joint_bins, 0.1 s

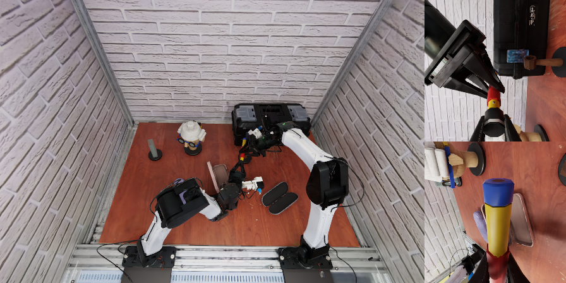R joints 15 114 100 -57 -42 29, 402 -78 175, 5 71 -70, -11 -70 -71, 18. L joints -60 119 49 75 -44 94, 338 -60 171, 96 -29 6, 6 -1 -100, 20. Camera -116 73 900, 62 -1 -78, 1 -100 2

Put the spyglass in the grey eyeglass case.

128 128 128 128 128 128 11 128 128 128 128 128 128 14
